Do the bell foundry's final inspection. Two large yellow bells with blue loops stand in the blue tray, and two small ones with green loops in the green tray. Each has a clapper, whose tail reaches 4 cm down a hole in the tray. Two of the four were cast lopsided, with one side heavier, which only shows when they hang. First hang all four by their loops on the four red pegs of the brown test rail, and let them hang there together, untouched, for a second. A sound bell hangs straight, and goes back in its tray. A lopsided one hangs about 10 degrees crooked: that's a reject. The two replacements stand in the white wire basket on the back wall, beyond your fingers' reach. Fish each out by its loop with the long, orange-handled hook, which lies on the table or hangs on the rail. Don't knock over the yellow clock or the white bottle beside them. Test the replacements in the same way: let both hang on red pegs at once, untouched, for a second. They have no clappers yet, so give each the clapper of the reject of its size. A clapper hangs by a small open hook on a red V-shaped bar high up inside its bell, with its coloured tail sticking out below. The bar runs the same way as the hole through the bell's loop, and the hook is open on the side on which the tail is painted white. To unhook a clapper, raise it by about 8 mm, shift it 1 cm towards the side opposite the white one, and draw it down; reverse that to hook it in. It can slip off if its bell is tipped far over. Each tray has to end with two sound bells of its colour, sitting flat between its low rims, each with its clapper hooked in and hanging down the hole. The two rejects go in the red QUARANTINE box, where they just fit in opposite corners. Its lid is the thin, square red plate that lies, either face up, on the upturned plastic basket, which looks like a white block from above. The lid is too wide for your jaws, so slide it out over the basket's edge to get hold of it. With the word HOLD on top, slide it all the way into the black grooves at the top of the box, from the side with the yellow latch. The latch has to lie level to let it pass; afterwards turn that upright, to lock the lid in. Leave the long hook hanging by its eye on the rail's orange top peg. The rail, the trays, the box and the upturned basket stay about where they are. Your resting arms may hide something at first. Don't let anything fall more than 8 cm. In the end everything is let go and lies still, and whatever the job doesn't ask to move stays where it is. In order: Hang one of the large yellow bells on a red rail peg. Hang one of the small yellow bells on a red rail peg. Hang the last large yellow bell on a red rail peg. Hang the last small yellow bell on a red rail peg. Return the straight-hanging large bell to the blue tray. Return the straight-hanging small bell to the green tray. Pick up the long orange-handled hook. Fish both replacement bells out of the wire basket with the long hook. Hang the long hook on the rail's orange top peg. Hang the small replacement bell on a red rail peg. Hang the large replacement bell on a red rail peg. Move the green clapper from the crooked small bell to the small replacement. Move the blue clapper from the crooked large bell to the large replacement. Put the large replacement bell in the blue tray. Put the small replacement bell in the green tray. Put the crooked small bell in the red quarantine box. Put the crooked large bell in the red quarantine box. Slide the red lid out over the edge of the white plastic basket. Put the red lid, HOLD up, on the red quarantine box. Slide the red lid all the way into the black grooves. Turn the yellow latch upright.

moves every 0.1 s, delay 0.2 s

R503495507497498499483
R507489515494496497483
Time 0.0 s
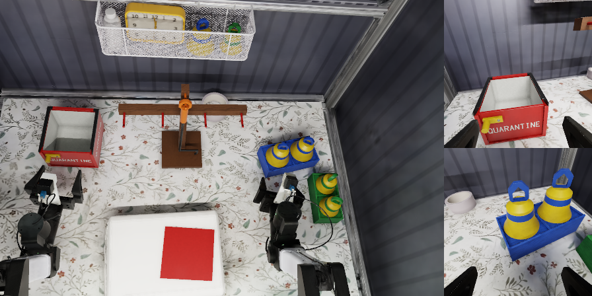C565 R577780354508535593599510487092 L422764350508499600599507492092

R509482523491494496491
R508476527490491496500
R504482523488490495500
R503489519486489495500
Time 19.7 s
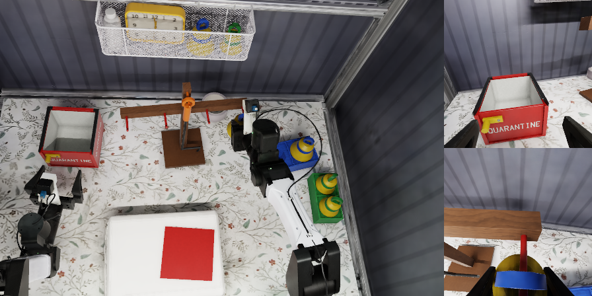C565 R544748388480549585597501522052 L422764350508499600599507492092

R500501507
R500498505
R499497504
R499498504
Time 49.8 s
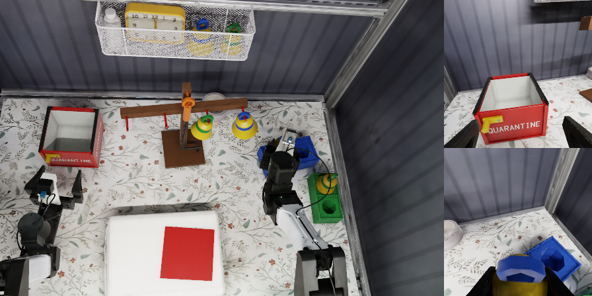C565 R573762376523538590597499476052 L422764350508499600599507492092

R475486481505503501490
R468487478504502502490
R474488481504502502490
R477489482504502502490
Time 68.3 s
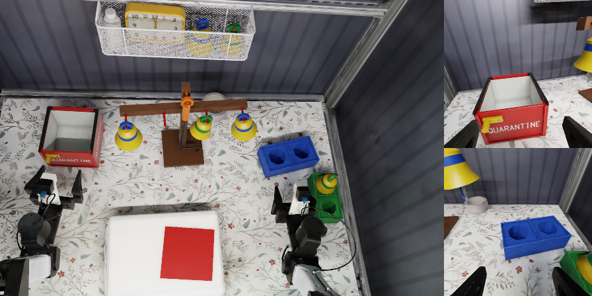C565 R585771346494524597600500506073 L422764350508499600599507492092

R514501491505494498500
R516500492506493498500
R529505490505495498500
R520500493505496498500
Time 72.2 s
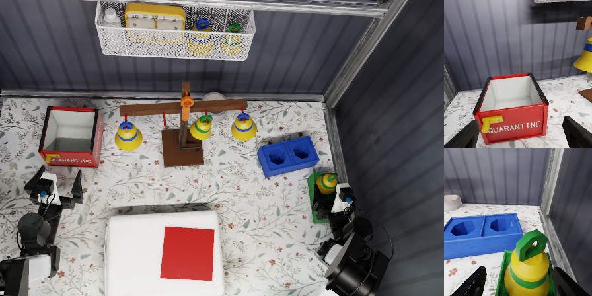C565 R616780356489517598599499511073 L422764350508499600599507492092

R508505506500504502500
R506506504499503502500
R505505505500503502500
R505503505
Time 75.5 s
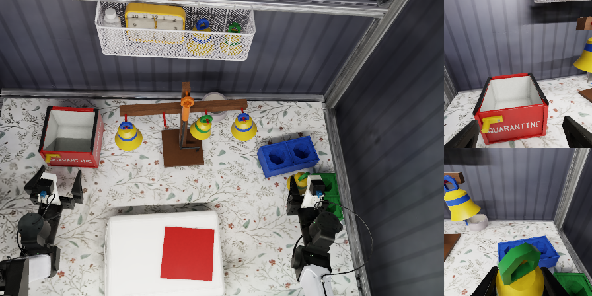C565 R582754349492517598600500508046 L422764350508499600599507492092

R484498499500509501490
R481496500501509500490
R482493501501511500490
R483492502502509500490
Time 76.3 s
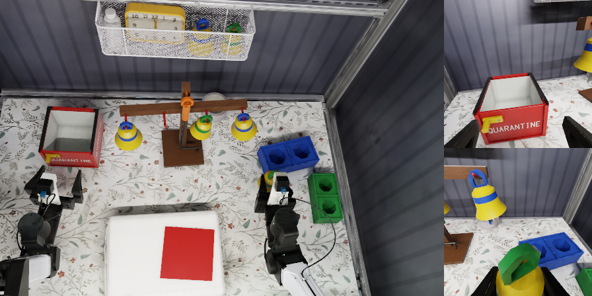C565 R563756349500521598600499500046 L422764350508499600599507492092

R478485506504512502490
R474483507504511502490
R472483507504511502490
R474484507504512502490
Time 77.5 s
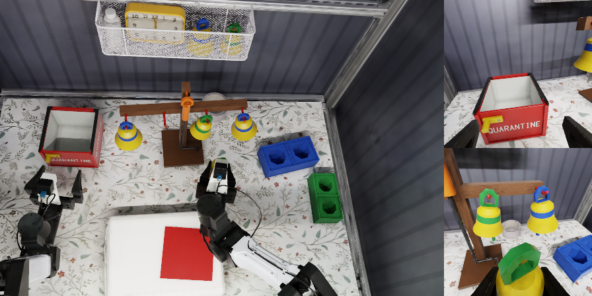C565 R525751354511518598599500489046 L422764350508499600599507492092

R469492506501509500490
R477494503500507500490
R480494504500508500490
R481493508500509500490
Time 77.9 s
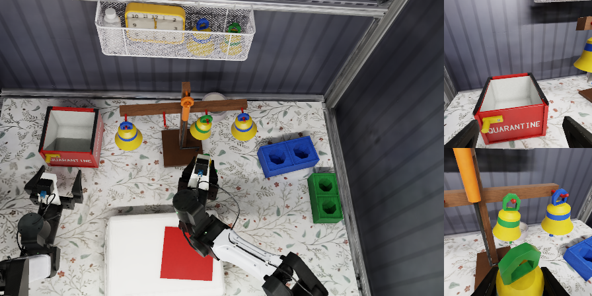C565 R514749356515517597599501485046 L422764350508499600599507492092

R472492513500509500490
R479495507499506499490
R483496510499505498490
R488496513499506498490
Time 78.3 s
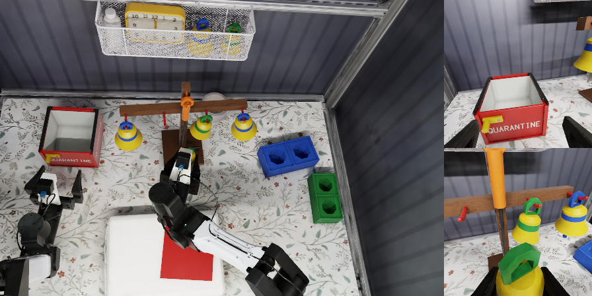C565 R504748360519517597598503481046 L422764350508499600599507492092

R485494518500505498490
R487495515499504498490
R492496510499504498490
R496495509499504498490
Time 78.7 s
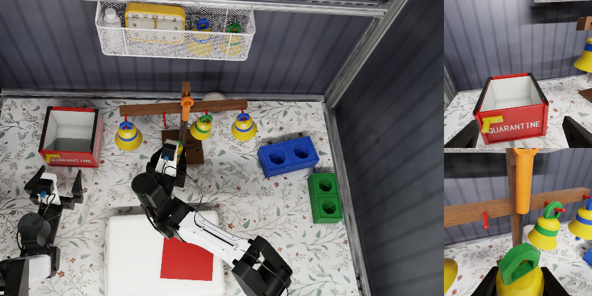C565 R497747364521517596598502479046 L422764350508499600599507492092

R498496508499504498490
R499497508499504498490
R501497508499503498490
R502497508500503498490
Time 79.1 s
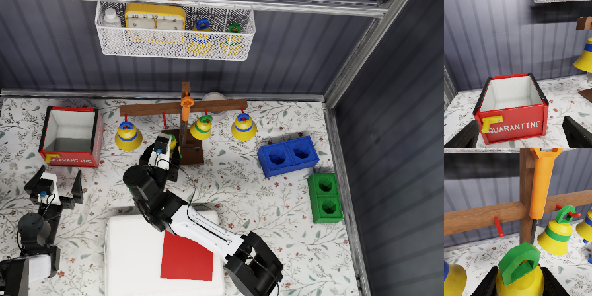C565 R493746367522518596597502478046 L422764350508499600599507492092

R503497508500503498490
R503496509500503498490
R504496507500503498490
R505496505499503498490
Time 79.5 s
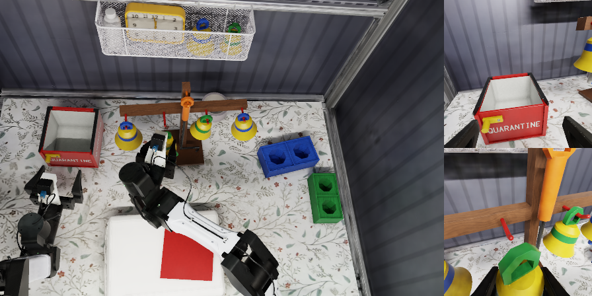C565 R491746369522518596597502478046 L422764350508499600599507492092

R507497503499503498490
R507497503499503498490
R508498502500503498490
R507498502500503498490
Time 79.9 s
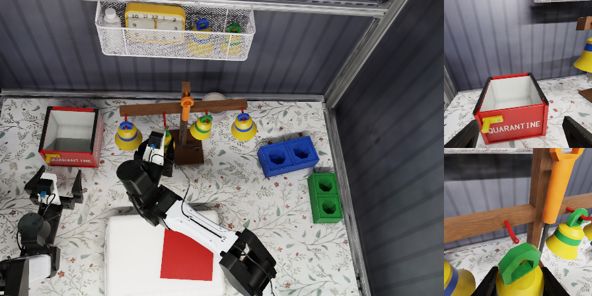C565 R491746370522518596597502478046 L422764350508499600599507492092

R507497502500503499490
R505498501
R503498501
hold
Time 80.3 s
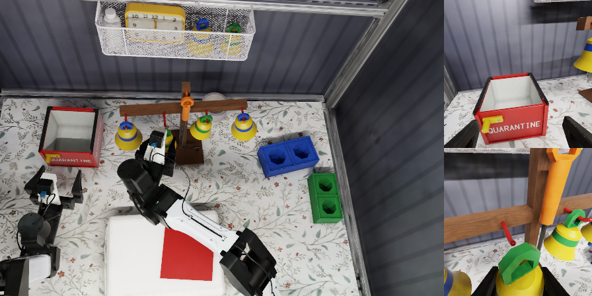C565 R492745370524518595597501476046 L422764350508499600599507492092

hold
hold
hold
hold
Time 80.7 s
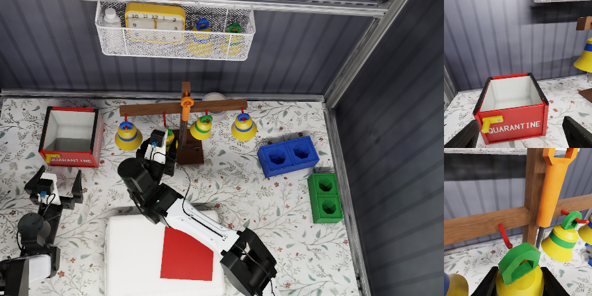C565 R493745370525518595597500475046 L422764350508499600599507492092

hold
hold
hold
hold
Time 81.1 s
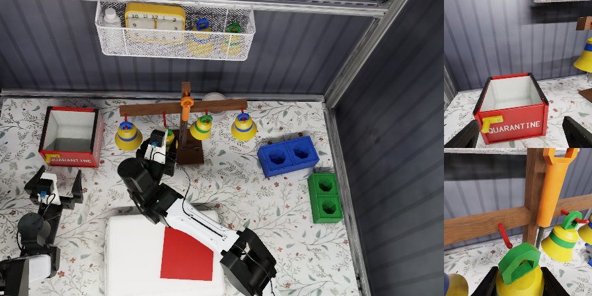C565 R492745370525518595597500475046 L422764350508499600599507492092

hold
hold
R500501501
R499501503
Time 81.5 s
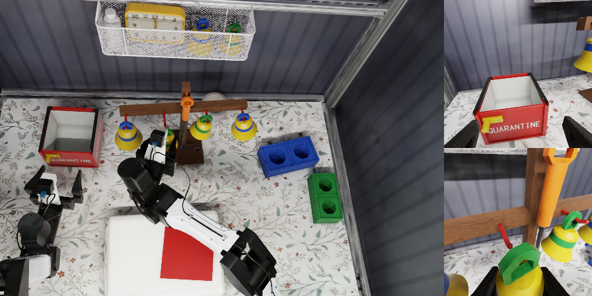C565 R492745370525518595597500475046 L422764350508499600599507492092

R499502505500499500490
R499502506
R499501504
R498500503
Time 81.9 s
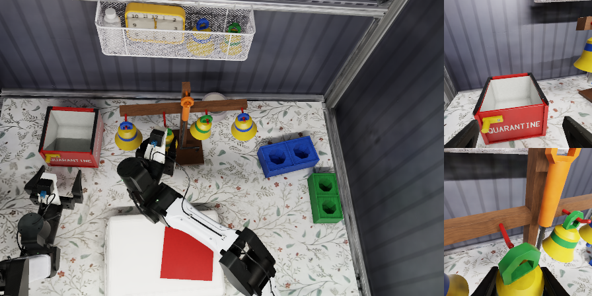C565 R493746371525518595597500474046 L422764350508499600599507492092

R497499502
R497498502
R497499501
R497498501
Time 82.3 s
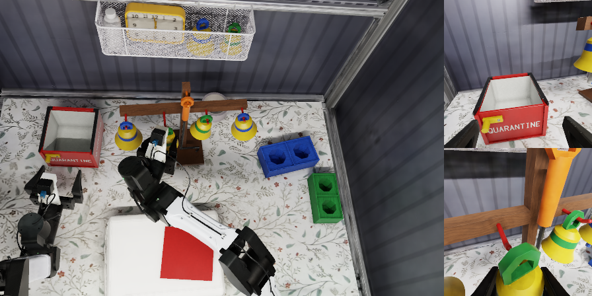C565 R493746372526518595597500474046 L422764350508499600599507492092

R497499501
hold
hold
hold
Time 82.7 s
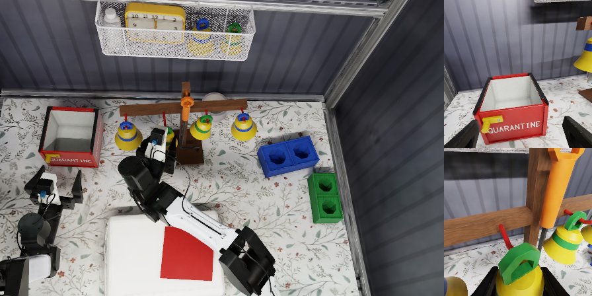C565 R492746372524518595597500475046 L422764350508499600599507492092

hold
hold
hold
hold
hold
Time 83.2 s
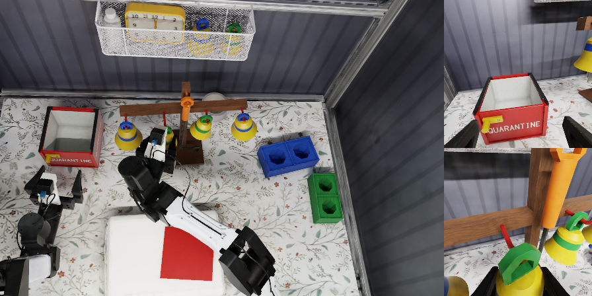C565 R492746372524518595597501476046 L422764350508499600599507492092

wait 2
R500500502500499500490
R500500505
R499500507
R499501509
R499501509
R499500508
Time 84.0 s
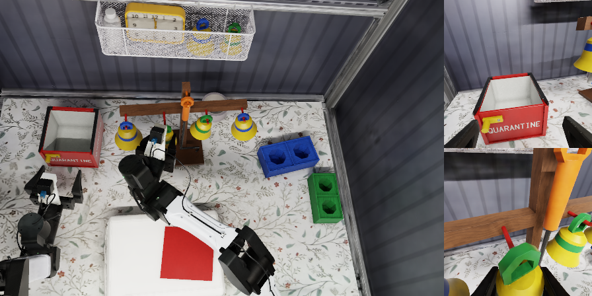C565 R492746374523518596597501476046 L422764350508499600599507492092

R499502508
R499503509
R499505510
R499505510
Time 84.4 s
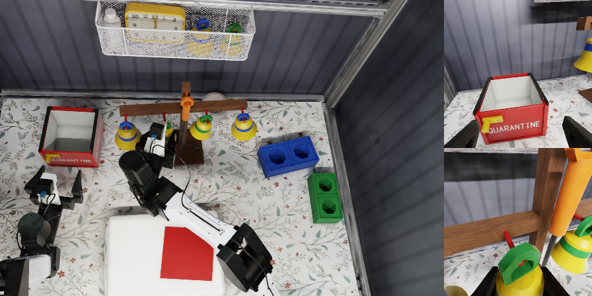C565 R491746376523518596597501476046 L422764350508499600599507492092

R500504507
R500503506
R499503505
R498505506
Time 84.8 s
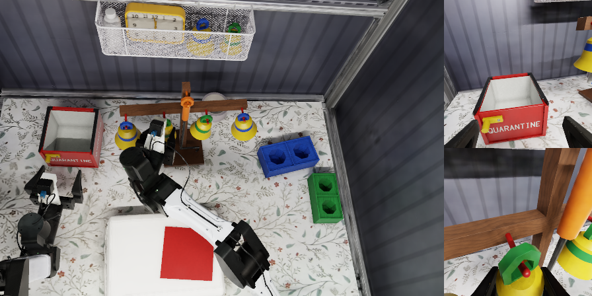C565 R491748379523518596597500476046 L422764350508499600599507492092

R499506506
R499504505
R500502503
hold
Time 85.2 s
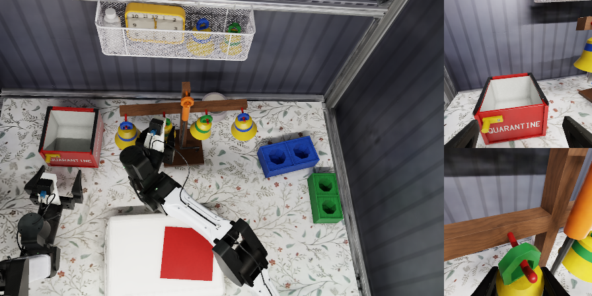C565 R491750381523518596597500476046 L422764350508499600599507492092

hold
hold
R500499500500499501522
R500500500500499500522
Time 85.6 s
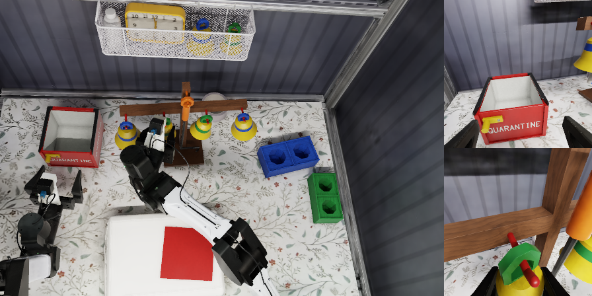C565 R491750381523518596597501476046 L422764350508499600599507492092

R500500500500500500520
hold
R501502499
R501502499
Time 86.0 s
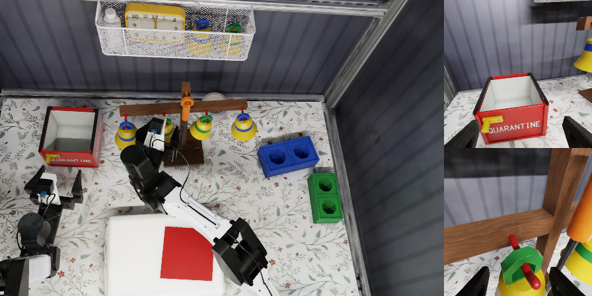C565 R490749381523517596597502477067 L422764350508499600599507492092

R496500486
R491497474499499499500
R490495461
R488490451
R493482458
R505483462503500503500
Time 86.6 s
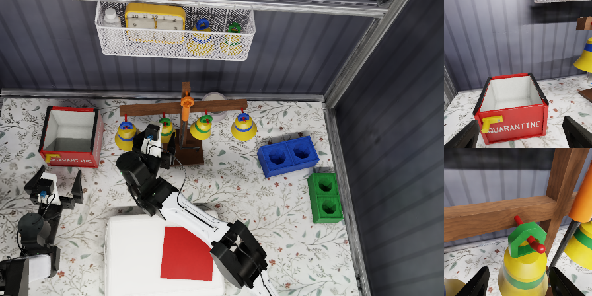C565 R487752373520519596598498480067 L422764350508499600599507492092

R517491464503498502500
R527500469503495501500
R529499477505493502500
R526498480506489504500
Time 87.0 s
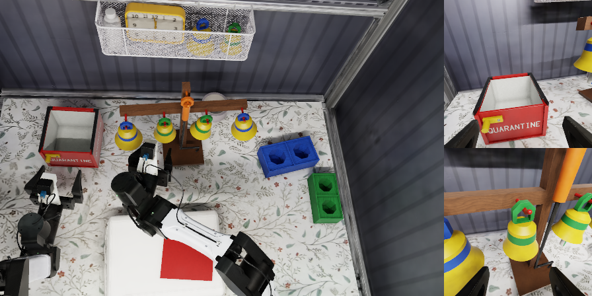C565 R490753362517520596598497483067 L422764350508499600599507492092

R525498481507486505500
R524497483507485506500
R520494485508485506500
R513492487508486506500
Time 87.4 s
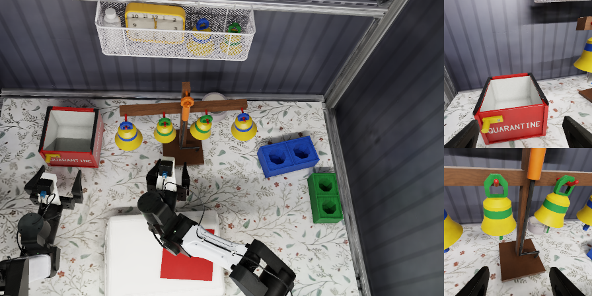C565 R500758355507519598600495494067 L422764350508499600599507492092

R507490489507489505500
R505490490506490504500
R506490491505492504500
R507492492504493503500
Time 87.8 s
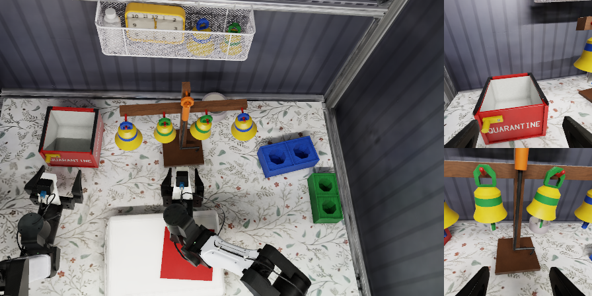C565 R505760352496515599600498505067 L422764350508499600599507492092

R507492493504494503500
R506494493503494503500
R506495492503495502500
R507495492503495502500
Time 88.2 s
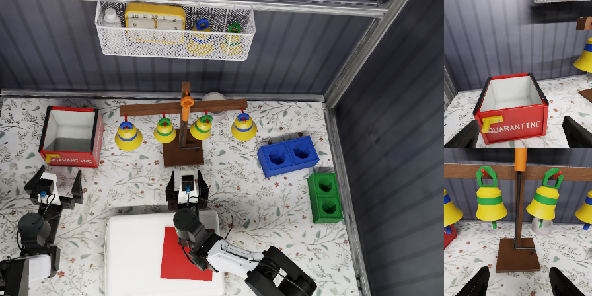C565 R507761350490514599599499510067 L422764350508499600599507492092

R505494493503496502500
R504493495503497502500
R502491496503497503500
R502492496502498502500
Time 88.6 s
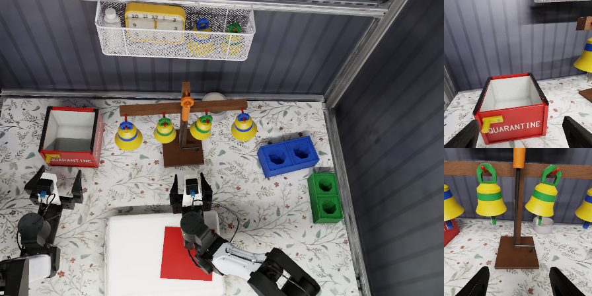C565 R509761349487513598599499513067 L422764350508499600599507492092

R502493497
R502493497
R502495497
R501498498
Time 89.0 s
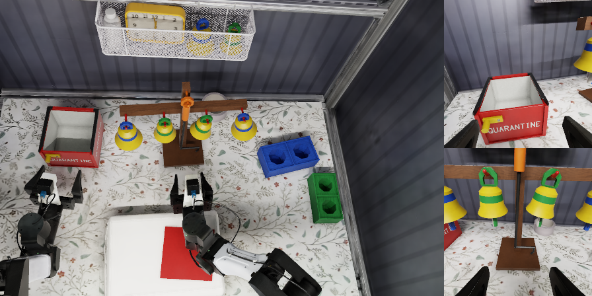C565 R509760349486511598599500514067 L422764350508499600599507492092

hold
hold
hold
hold
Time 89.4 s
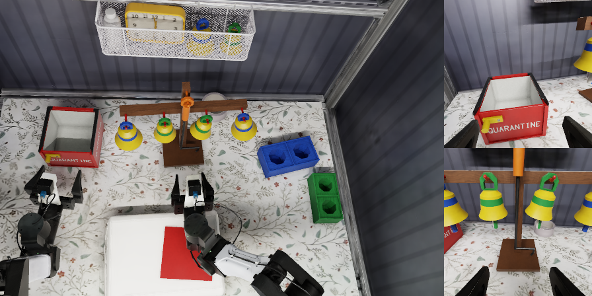C565 R509759348485511598599500515067 L422764350508499600599507492092

hold
hold
hold
hold
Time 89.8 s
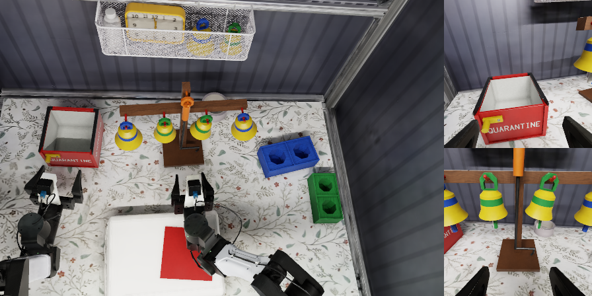C565 R509759348485511598599500515067 L422764350508499600599507492092

hold
hold
hold
hold
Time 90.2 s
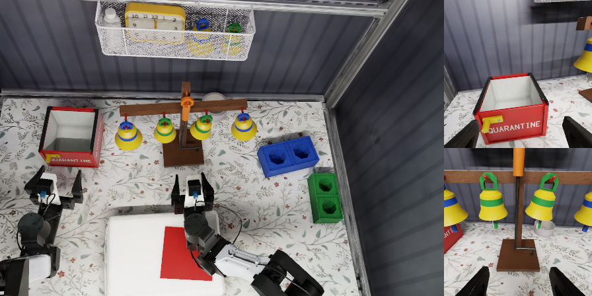C565 R509759348485511598599500515067 L422764350508499600599507492092

R488496503498498500509
R476492506496497500509
R465487511494496500505
R456485512492495500500
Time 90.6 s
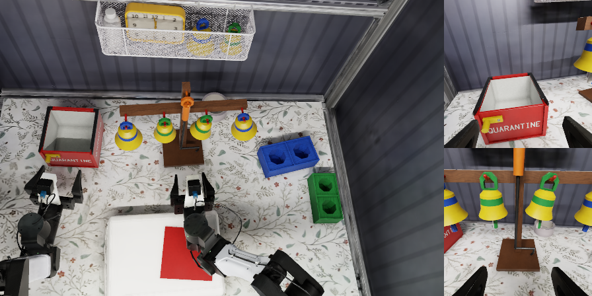C565 R508758349485512598599500515075 L422764350508499600599507492092

R466497508492496498500
R467507508490495495500
R466510508488495494500
R469508508490496496500
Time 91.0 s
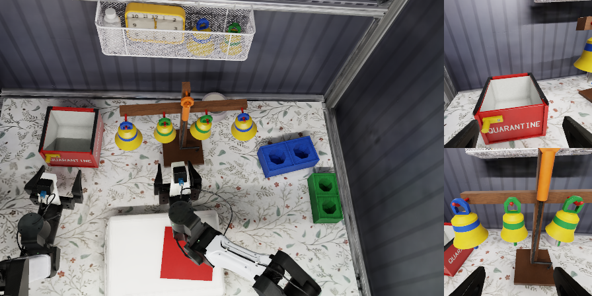C565 R497750353481513597598503519075 L422764350508499600599507492092

R465501507490496497500
R464502507489496497500
R468505507490496496500
R469505506491496496500
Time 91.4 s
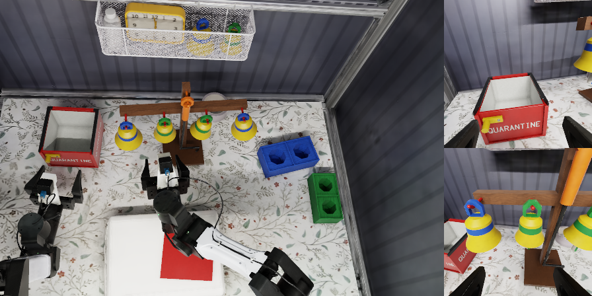C565 R487747356477520595597503523075 L422764350508499600599507492092

R473509504491496496500
R473508505491496496500
R476507503492497497500
R483508501493498497500
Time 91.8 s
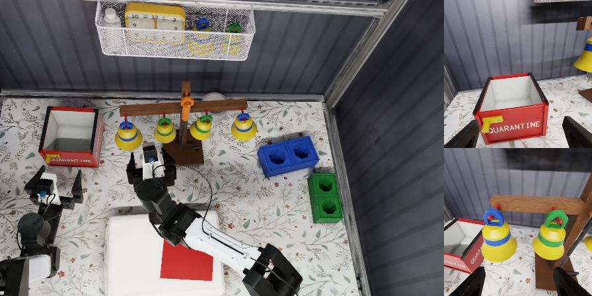C565 R478744358474525593596503526075 L422764350508499600599507492092

R485509500494498498500
R486510500495498498500
R485508501495498498500
R485506501496499498500
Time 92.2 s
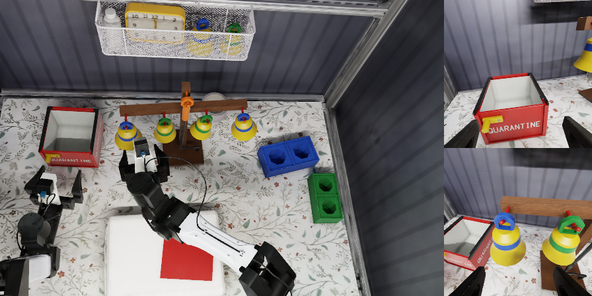C565 R475744359473529592596502528075 L422764350508499600599507492092

R485505501496499499500
R485505501496499499500
R487507501496499499500
R490508500496499499500
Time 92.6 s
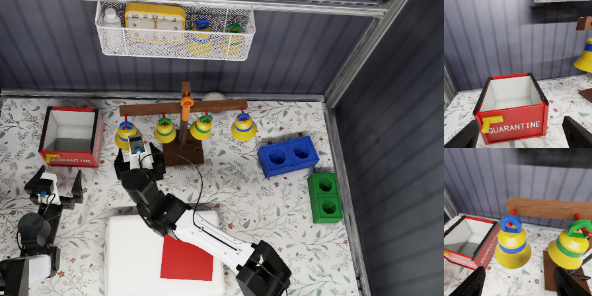C565 R472743360472531591596502529075 L422764350508499600599507492092

R492509498497499499500
R493508498
R493507499
R493507499
